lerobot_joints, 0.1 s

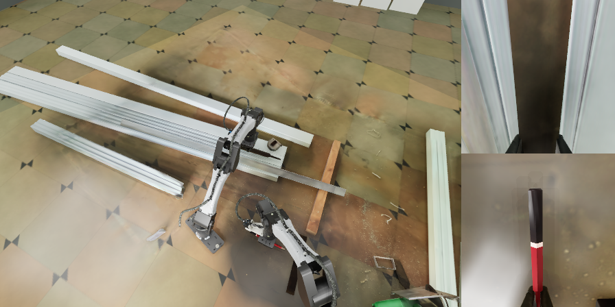R joints 66 124 96 -62 0 -43, 169 76 31, 0 0 -100, 95 31 0, 6. L joints 19 139 132 -82 0 -95, 450 451 78, 2 0 -100, 92 40 2, 29. Camera -164 -40 1095, 41 42 -81, 72 -70 0
{"right_j1.pos": 65.8, "right_j2.pos": 123.5, "right_j3.pos": 96.1, "right_j4.pos": -62.3, "right_j5.pos": 0.1, "right_j6.pos": -42.5, "right_grip.pos": 6, "left_j1.pos": 18.8, "left_j2.pos": 138.6, "left_j3.pos": 132.4, "left_j4.pos": -82.2, "left_j5.pos": 0.4, "left_j6.pos": -94.6, "left_grip.pos": 31}

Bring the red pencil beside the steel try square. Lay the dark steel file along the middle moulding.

{"right_j1.pos": 66.5, "right_j2.pos": 125.6, "right_j3.pos": 95.8, "right_j4.pos": -60.7, "right_j5.pos": 0.0, "right_j6.pos": -41.4, "right_grip.pos": 0, "left_j1.pos": 19.4, "left_j2.pos": 140.4, "left_j3.pos": 131.5, "left_j4.pos": -80.1, "left_j5.pos": -0.1, "left_j6.pos": -95.1, "left_grip.pos": 0}
